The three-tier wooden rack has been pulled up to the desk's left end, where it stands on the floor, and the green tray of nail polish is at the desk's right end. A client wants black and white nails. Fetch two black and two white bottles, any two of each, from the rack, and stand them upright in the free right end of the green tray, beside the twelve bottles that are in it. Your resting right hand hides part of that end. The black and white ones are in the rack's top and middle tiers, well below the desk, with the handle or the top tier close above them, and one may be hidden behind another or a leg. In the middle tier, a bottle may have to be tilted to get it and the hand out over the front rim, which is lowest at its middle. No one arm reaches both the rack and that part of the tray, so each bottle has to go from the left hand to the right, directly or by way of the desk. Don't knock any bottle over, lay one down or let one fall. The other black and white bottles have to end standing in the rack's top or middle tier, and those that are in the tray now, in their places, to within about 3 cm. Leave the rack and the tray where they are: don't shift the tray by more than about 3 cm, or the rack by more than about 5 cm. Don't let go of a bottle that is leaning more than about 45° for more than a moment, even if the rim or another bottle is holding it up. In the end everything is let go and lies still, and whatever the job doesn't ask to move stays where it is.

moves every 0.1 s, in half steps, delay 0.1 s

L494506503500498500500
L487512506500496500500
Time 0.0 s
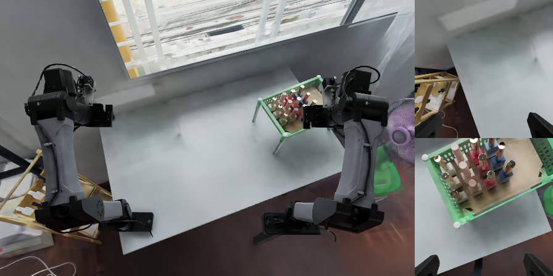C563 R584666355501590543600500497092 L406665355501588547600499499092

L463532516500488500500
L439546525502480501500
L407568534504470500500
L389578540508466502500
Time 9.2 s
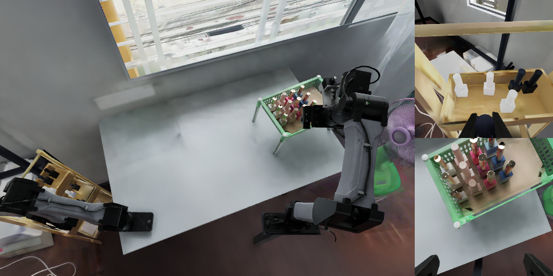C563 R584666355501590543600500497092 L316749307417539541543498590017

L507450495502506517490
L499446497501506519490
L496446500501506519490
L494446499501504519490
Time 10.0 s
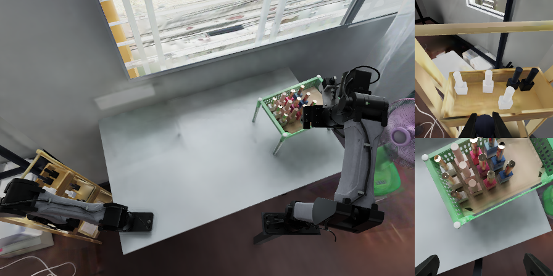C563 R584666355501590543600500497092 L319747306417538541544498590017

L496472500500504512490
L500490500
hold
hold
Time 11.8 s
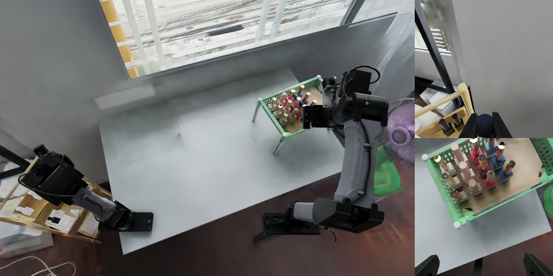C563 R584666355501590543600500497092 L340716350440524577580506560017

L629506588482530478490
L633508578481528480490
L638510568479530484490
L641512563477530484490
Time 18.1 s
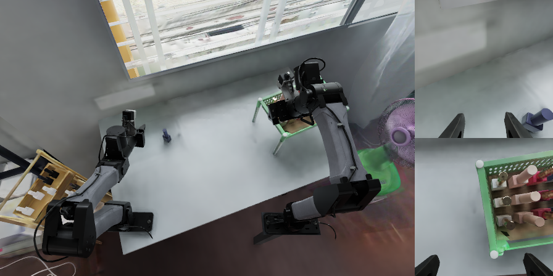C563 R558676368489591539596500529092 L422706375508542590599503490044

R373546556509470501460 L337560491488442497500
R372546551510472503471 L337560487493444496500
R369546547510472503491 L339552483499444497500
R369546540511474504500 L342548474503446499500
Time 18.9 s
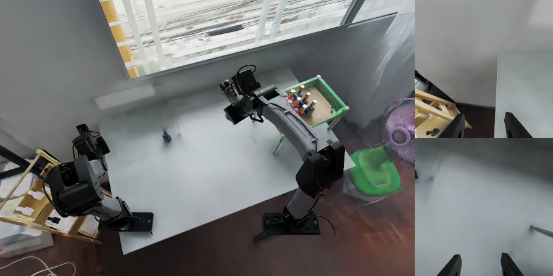C563 R515692377473589536579499562044 L370728366459555573588503547044

R356540514514472512500 L361546425507448504500
R355536507514470515500 L368546417507448504500
R351532502515468518500 L371548415507450504500
R350524499516466521500 L375546412508450507500
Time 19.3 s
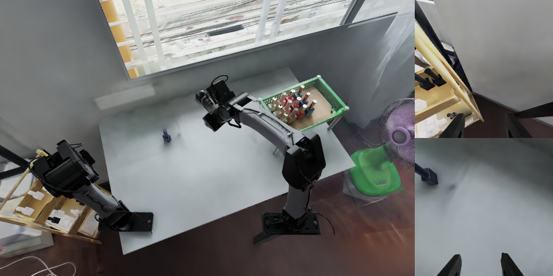C563 R498701376468588534570498571044 L352739354444557559574503567044

R351520495518466522500 L374546414508452509500
R361516494517470523500 L384542417511456513500
R371514492515472522500 L393542418510458515500
R388510498513478521500 L410534428510464515500
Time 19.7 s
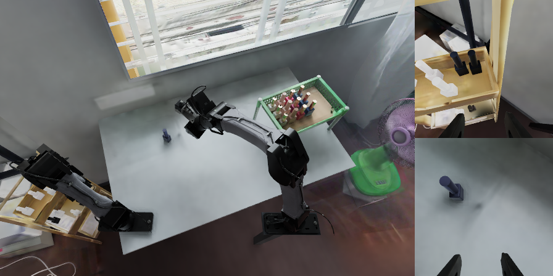C563 R476709372457585531557499582044 L333753335431559541553504585044

R401506500511482520500 L421528436510468515500
R419502504511488518500 L438516451510474515500
R431498504509490517500 L450512458508480514500
R444494505508492514500 L467504469507484511500
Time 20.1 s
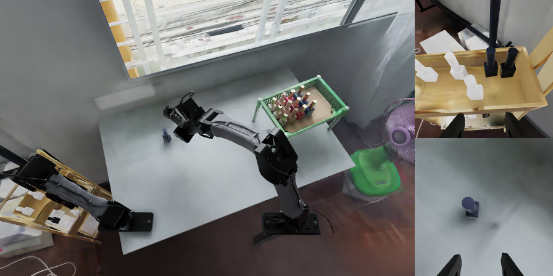C563 R465713371451581531551498586044 L323760326423556531540504592044

R453492505506494513500 L474500478507488508500
R462490506505496512500 L480496486505490507500
R467492504504496509500 L485498489504492505500
R472492505504496509500 L490500490502492504500
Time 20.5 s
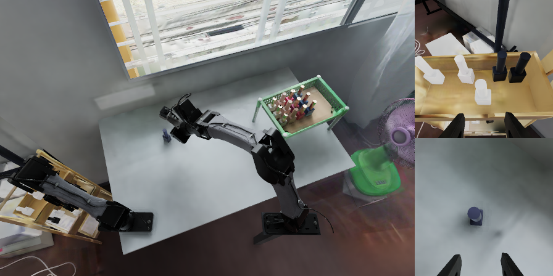C563 R462714371449580532550498587044 L320760324421553530537503593044

R473494503502496508500 L493502489503492502500
R473494503502496508500 L493502489503492502500
R476496502502496508500 L493504489503494502500
R478496501500496507500 L494504490502494501500
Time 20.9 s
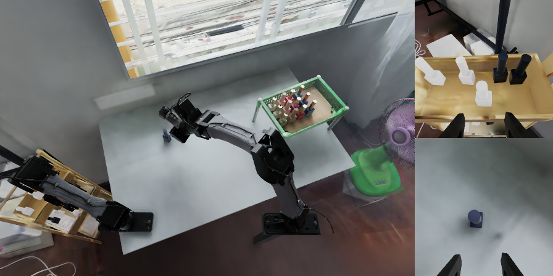C563 R461713371447579532550498587044 L320760323420552529536503593044

R484496500 L495500493
R491496499 L497498498
R496496500
hold
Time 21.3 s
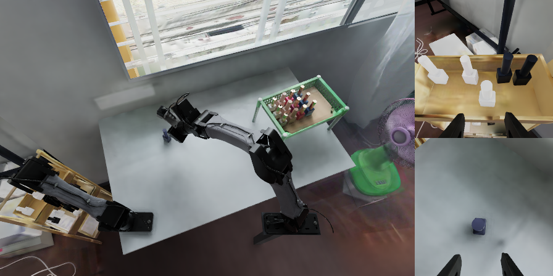C563 R458713372445577532549499587044 L319761322419552528534503594044

hold
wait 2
R494506503500502500500 L492504502
R483512506500504500500 L483508506502500501500
R468528512500508500500 L465520512
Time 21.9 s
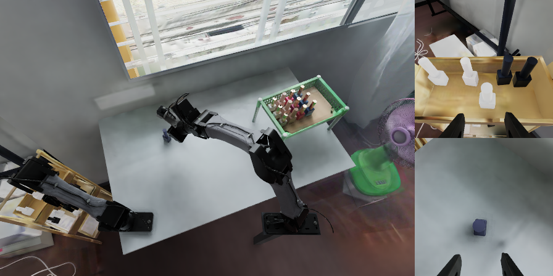C563 R457713372444577531548499588044 L318760323418551528534503594044

R458544517501512498500 L456532516503500499500
R460550521502514497500 L456538516
R467548525502514497500 L464542514500500496500
R483532525502512497500 L482542508498500492500
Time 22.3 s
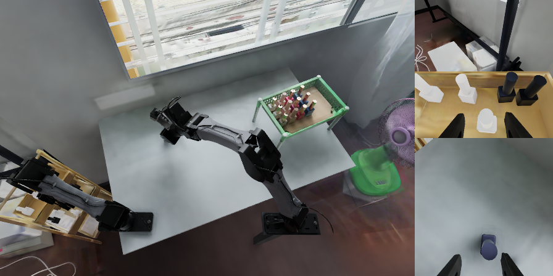C563 R449719372444577531549501587044 L309762326416546529533502594044

R492518526504510498500 L493540505497500489500
R500506521505510499500 L503532499497500489500
R504502516504508498500 L508526498497500489500
R506504513504508498500 L511524497497500489500
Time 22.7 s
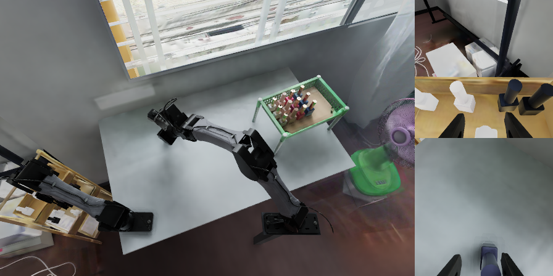C563 R447722374445577532551501586044 L306765327416545529533501594044

R507504511504506498500 L512524495497500489500
R507508511502506497500 L512524495496502491500
R508508509502506497500 L511524497496502491500
R508508509502506497500 L511522497496502491500
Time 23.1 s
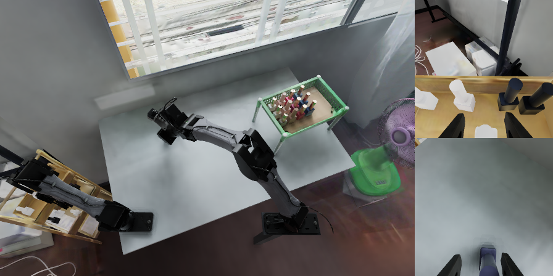C563 R447722374445577533552500586044 L306765327416546528533501595044

R508506507 L508514498497502494500
R504504505 L504506500
R503504502
R502504501
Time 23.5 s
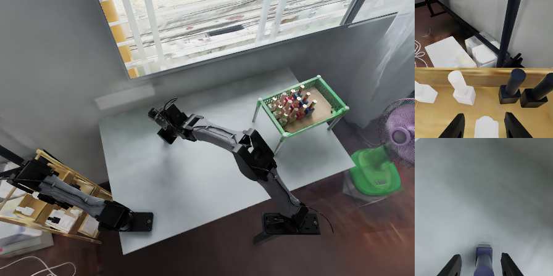C563 R447722375447577535554499584044 L307768327418550528533501595044

hold
hold
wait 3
R500500500500500500464 L499498502502500501465
R500500500500500500464 L499498502502500501465
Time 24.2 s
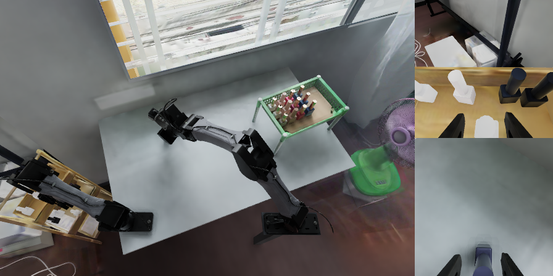C563 R448723375447577535554499584035 L307768326418550528533501595035

R500500500500500500483 L499498502500500500484
R501500498500500500493 L500498500500500500493
R500500500500500500493 L500498500500500500493
R500500500500500500492 L499498502500500500493
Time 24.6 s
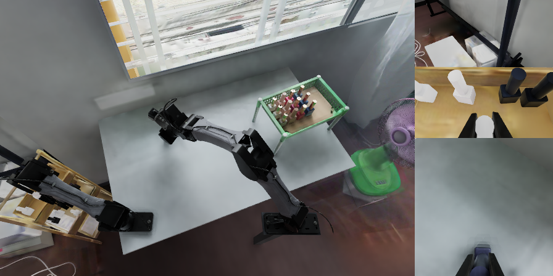C563 R448723375447577535554499584017 L307768326418550528533501595017

R502492501 L503490499502500504490
R503484499 L505482499
R507460500 L510464494506502510490
R512438503 L515446490509502517490
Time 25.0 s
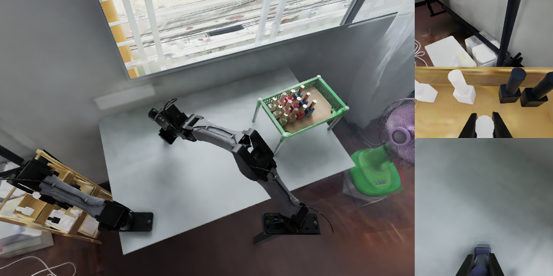C563 R448723375447577535554499584017 L307768326418550528533501595017

R521416503501504503490 L510426494510504522490
R530398504502506504490 L497404501514506529490
R545388505502508504490 L487384511513508533490
R554368510505510507490 L483372513514508536490
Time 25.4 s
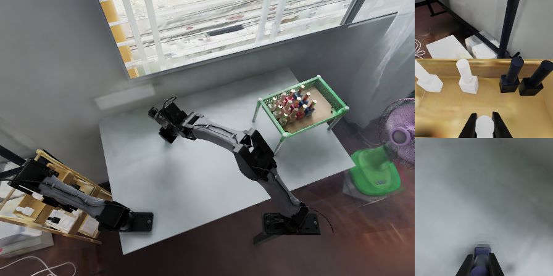C563 R448721375448579534554499584017 L312767323418549528533500594017

R558354515508512509490 L495376513512510532490
R564356514510514510490 L507386511509510528490
R570376510507514508490 L524402507506510522490
R570398506506512506490 L530416504505510519490
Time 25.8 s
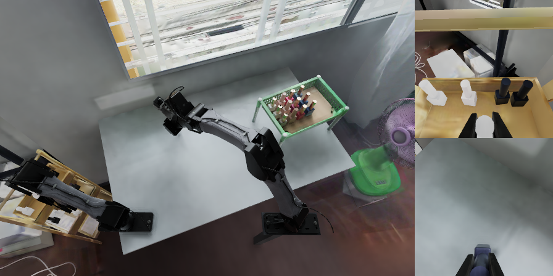C563 R456707379449577539559499581017 L313754324415540533536500593017

R563426499502510504490 L525430505504508516490
R556442495502508501490 L520438505505508515490
R550446494502508501490 L518442506505506515490
R548444493502506501490 L516444505505506515490
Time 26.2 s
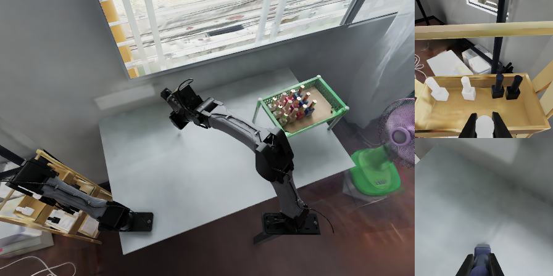C563 R462700381449575542563499578017 L319750323416541535539500592017

R545440494502506504490 L511446504505504515490
R542438494502506504490 L509448505505504515490
R535442490502504504490 L503448506504504516490
R532446488503504502490 L503450506505504515490
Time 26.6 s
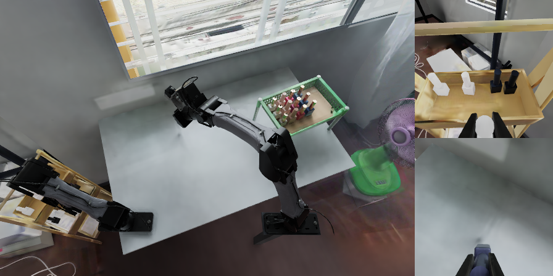C563 R466698382450575543565499576017 L322749322416542536539500592017

R534448489503504502490 L505450507505504515490
R535446490505504503490 L509450505504504514490
R539446492504504505490 L509452505504504514490
R535446492504504505490 L502452508505504515490
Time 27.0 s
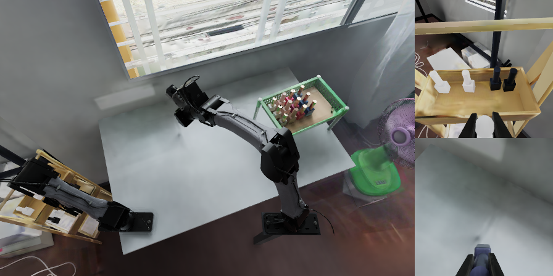C563 R468697382451576544566499575017 L324748321417542536539500592017

R526448492504504505490 L497456510505504515490
R520450489504502505490 L494456510505504515490
R519454488 L494456510505504515490
R519454488 L494456510505504515490
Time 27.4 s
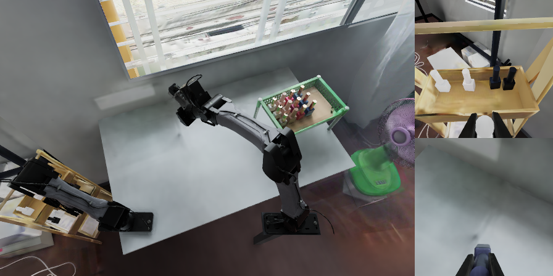C563 R469696383451575544567499575017 L325747321417542536540500592017

R519452488 L495462509505504515490
R515456490 L496476507504502509490
R512466495 L500490504
R508486498
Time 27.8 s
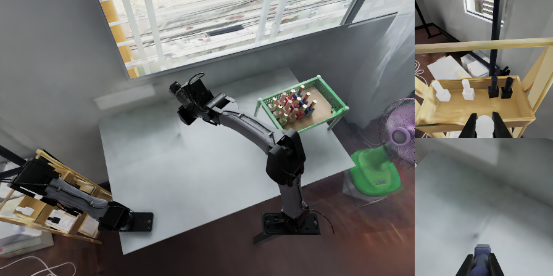C563 R470690381450573546567499574017 L324742322415536538541501591017

R504506500
R503516499
R500512500
R499510502
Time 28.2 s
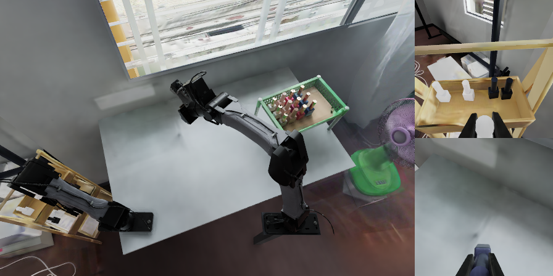C563 R472689381450573546567499574017 L324742322415536538541501591017

R496506502
R496506502
R496504502
R496504502
R496504502
R496504502
R496504502
R496504502
R496504502
R496504502
R496504502
R498504503
R499502502
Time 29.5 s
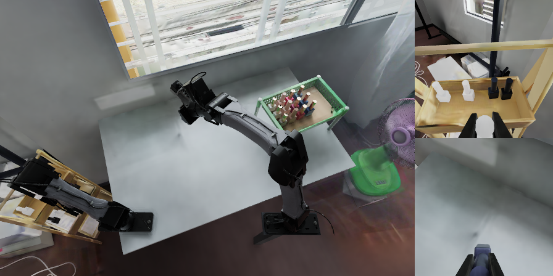C563 R472690381450574546567499574017 L324742322415536538541501591017

hold
R499496502
R499496502
R508492507 L502496504500502500490
R518486513500502500490 L505490512
R548472532500504500490 L514474529500510500490
R574458547498506499490 L522464545500516500490
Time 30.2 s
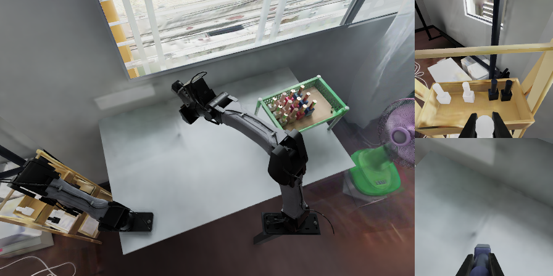C563 R473690383451574546568499573017 L324740323414534539541501591017

R608442557499506497490 L540454567499524497490
R625432556499504497490 L553450581498530496490
R636428541497500498490 L572454592497536494490
R639422527498496499490 L583462596494540490490
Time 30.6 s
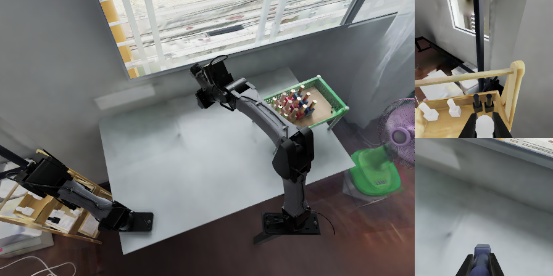C563 R491683397457574552576498565017 L328726334418528549552501586017

R639414511501494503490 L595480596492542486490
R639408499502492504490 L602490596490544485490
R642400485506492506490 L611502592486546485490
R642390478509490508490 L617506590486548485490
